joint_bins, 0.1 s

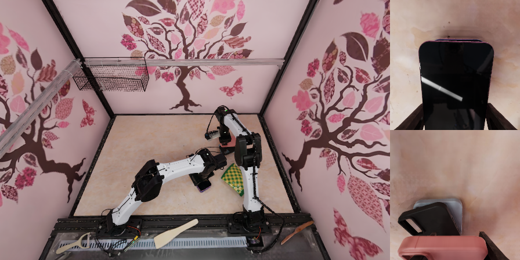R joints 10 133 117 -72 6 -85, 456 -240 60, 6 -10 -99, 99 10 5, 49. L joints -64 133 115 -73 -11 -95, 219 -82 48, 16 12 -98, 50 -86 -2, 70. Camera -130 -45 877, 64 -2 -77, -2 -100 0

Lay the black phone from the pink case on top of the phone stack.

128 128 124 130 128 127 18 128 129 126 131 128 128 80
